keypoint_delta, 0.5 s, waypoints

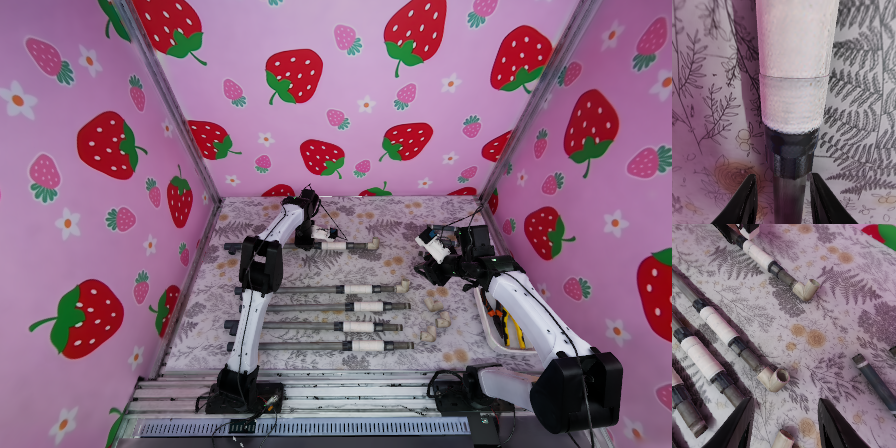R 243 721 444, -49 72 49, 72 1 70, 48. L -125 873 631, 0 99 12, -1 12 -99, 38. Camera 894, -1 77 64, 100 2 0

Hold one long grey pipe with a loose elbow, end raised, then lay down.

R494498501503501502496500496 L498524501499495530498506454
